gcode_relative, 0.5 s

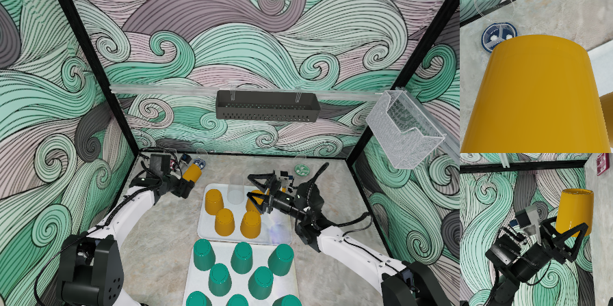R 366 -15 264, 49 87 -5, -3 -4 -100, 92. L 451 237 163, 65 -24 -72, -46 -88 -11, 83. Camera -46 39 852, 69 3 -72, 5 -100 1

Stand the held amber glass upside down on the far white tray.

T1 G91 G1 X0.7 Y0.1 Z-0.8 A-0.2 B0.2 C0.0 S92.6
T2 G91 G1 X-13.8 Y-34.8 Z27.6 A2.2 B-1.8 C-20.3 S42.1
